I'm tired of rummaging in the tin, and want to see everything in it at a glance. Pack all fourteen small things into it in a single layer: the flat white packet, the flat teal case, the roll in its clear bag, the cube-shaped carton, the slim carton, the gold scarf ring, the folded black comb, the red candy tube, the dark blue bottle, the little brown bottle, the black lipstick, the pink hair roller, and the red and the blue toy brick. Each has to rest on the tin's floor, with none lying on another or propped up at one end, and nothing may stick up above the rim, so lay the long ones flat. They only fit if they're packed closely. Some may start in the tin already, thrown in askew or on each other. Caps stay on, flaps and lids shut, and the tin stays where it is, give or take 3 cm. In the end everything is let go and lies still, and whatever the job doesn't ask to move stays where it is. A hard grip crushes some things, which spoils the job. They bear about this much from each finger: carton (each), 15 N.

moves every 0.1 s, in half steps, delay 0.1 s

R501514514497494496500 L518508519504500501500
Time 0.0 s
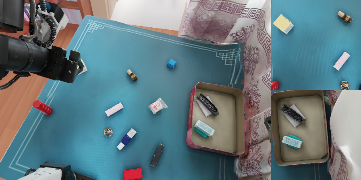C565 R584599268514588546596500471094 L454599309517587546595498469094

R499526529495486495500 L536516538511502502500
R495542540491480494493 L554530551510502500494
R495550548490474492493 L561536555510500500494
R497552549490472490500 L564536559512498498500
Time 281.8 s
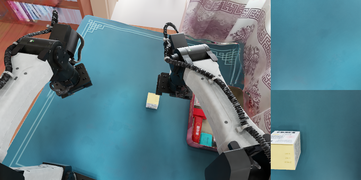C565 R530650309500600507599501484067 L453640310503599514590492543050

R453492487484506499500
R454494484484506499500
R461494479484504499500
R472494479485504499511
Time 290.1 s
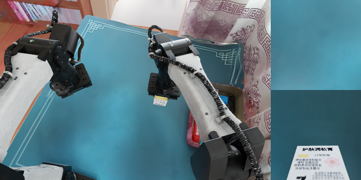C565 R525650307500600498598499481045 L453640310503599514590492543050

R593458452
R587468455
R587474453504498499500
R565474467508500500500
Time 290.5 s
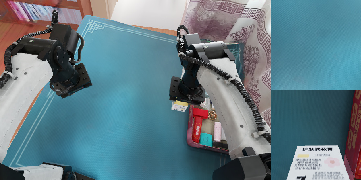C565 R540645300501600496598499480045 L453640310503599514590492543050

R564474474510500500500
R570478474512498500500
R581482468512498500500
R567482479514500499500
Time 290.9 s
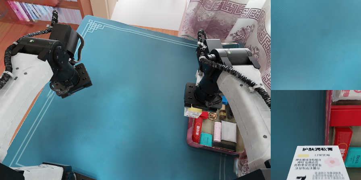C565 R552644293500600493598498479045 L453640310503599514590492543050

R561486486516498499500
R553492490516498499500
R551496488516498497500
R551494490516500497500
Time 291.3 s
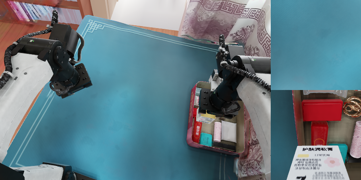C565 R559645290500600494598499479045 L453640310503599514590492543050

R542490496516500497500
R530494498516498497500
R522498498514498497500
R520500496512500498500
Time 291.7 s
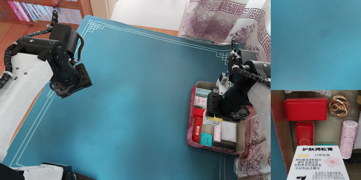C565 R564646288499600494598499479045 L453640310503599514590492543050

R520500498512500498500
R520498498512502498500
R520500496512502498500
R516496499512502498500
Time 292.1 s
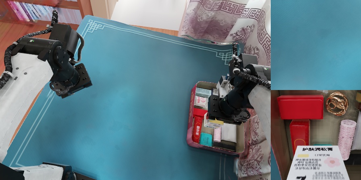C565 R566649286499600493598500480045 L453640310503599514590492543050

R515492501513502495500
R513486504513502495500
R511486504513502495500
R511486504514502497500
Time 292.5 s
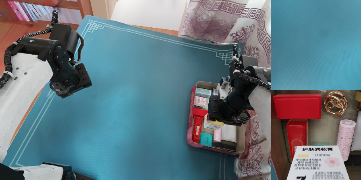C565 R566650286499600493598500480045 L453640310503599514590492543050

R511486504514502497500
R511486504512502498500
R507492505508502499500
R503500504
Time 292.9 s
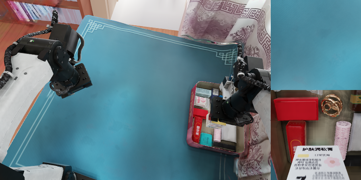C565 R568647286500600498598500479045 L453640310503599514590492543050

R500504500
hold
hold
hold
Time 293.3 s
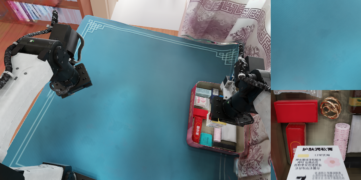C565 R568648286500600499598500479045 L453640310503599514590492543050

R507522505502500498500
R512542512506500497500
R511558504502500498500
R508558499500500498500
R504540501
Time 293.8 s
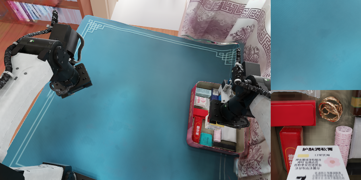C565 R568654285500600499598500479045 L453640310503599514590492543050

R503524506
R504512509
R503508507
R503508504
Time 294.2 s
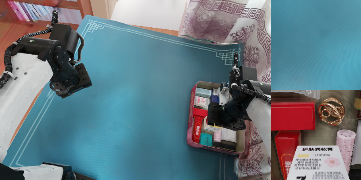C565 R568657286500600500598500479045 L453640310503599514590492543050

R502508500
R502508500
R503520504
R504532509500500498500
R503530507
R503534504
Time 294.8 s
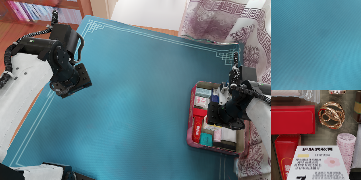C565 R569658286500600501598500479045 L453640310503599514590492543050

R503532504
R502534502
R502528502
R502526500
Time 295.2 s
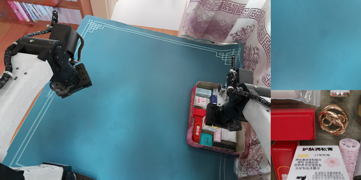C565 R569662286500600501598500479045 L453640310503599514590492543050

R502526498496500499500
R501528494494500501500
R500530492492500500500
R501526494494500499500
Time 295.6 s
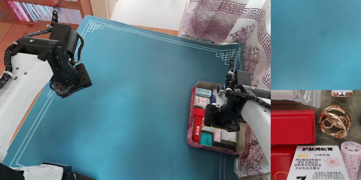C565 R569664286500600501598500479045 L453640310503599514590492543050

R501520496
R501514496
R502512498
R501512496
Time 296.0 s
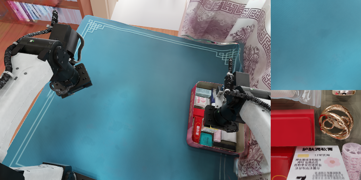C565 R569665286500600500598500479045 L453640310503599514590492543050

R501512496
R501512496
R501508496
R502504498
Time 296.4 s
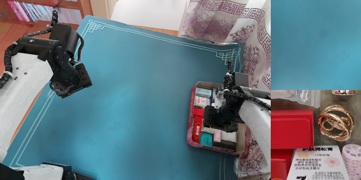C565 R569666286501600499598499479045 L453640310503599514590492543050

hold
hold
R500500500500500500505
R500500500500500502505
hold
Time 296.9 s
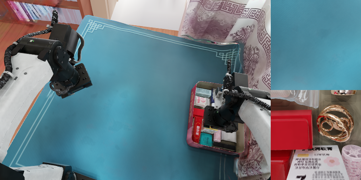C565 R569667286501600499598499479048 L453640310503599514590492543050

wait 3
R501480504
R499462506502500500500
R498434502
R497410496498500502500
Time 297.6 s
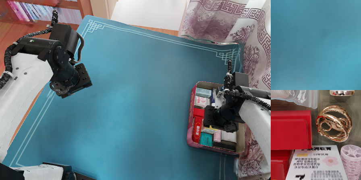C565 R569666286501600499598499479049 L453640310503599514590492543050

R496380489
R494356481
R494340477
R493334475500500500500
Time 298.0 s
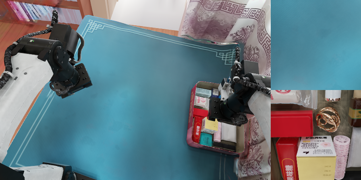C565 R570652289501600500598499479049 L453640310503599514590492543050

R496336478504500499500
R497340482508500499500
R504350491519500494500
R513366502529500490500
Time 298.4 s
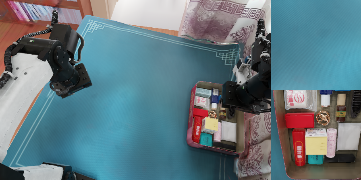C565 R571628293503600509598499479049 L453640310503599514590492543050

R519404504529500490500
R525422512530500488500
R517444503524500489511
R510456500523500492511
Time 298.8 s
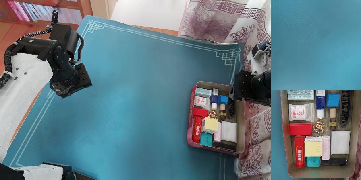C565 R573619295506598518598498478052 L453640310503599514590492543050

R506464499521498492506
R505476495515500493500
R506482497513500495500
R504480501513500495500
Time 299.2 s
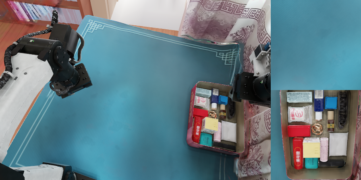C565 R574618294507598521598498479060 L453640310503599514590492543050

R504474501515500495500
R502466502515500495500
R502464502515500495500
R502464500515500495500
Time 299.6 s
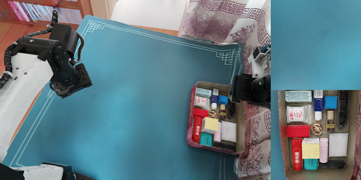C565 R574620294507598520598498479060 L453640310503599514590492543050

R502464500515500495500
R502468500513500495500
R502482500507500497500
R503496504
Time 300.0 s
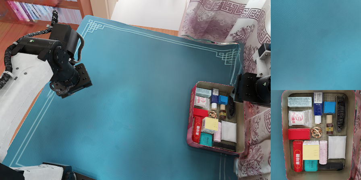C565 R574615294508596527598498479060 L453640310503599514590492543050

R503504504
R503506504
R501504504
R500506502
R500506502
R500504502
R500506502
R500504502
R500504502
R500504502
R500504502
hold
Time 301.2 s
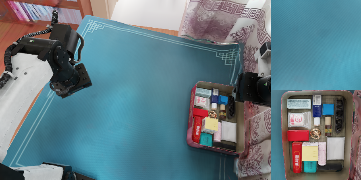C565 R574615294509596527598497479060 L453640310503599514590492543050

hold
hold
hold
hold
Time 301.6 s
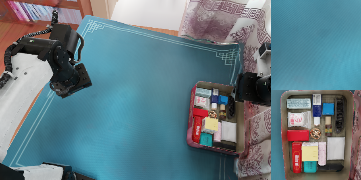C565 R574615294509596527598497479060 L453640310503599514590492543050

hold
hold
hold
hold
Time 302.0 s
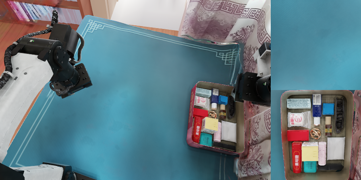C565 R574615294509596527598497479060 L453640310503599514590492543050

hold
hold
hold
hold
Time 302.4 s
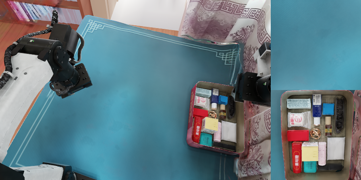C565 R574615294509596527598497479060 L453640310503599514590492543050

hold
hold
hold
hold
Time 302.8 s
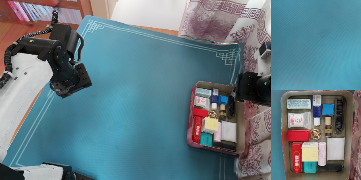C565 R575615294509596527598497479060 L453640310503599514590492543050

done
